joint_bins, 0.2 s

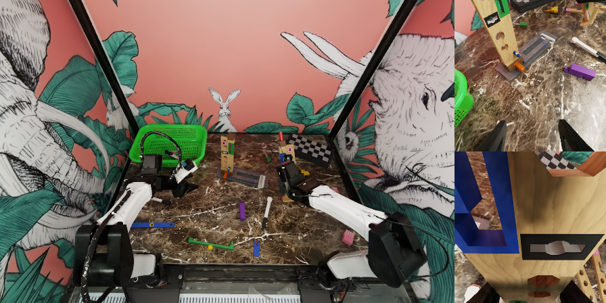R joints 29 80 49 -25 32 14, 341 -219 139, 67 -24 -70, -4 -96 28, 58. L joints 1 76 48 -28 45 50, 313 190 167, 39 -71 -58, -89 -46 -4, 55. Camera -122 54 879, 64 0 -77, 1 -100 1

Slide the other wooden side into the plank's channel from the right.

134 139 118 169 139 131 46 128 128 128 128 128 128 153
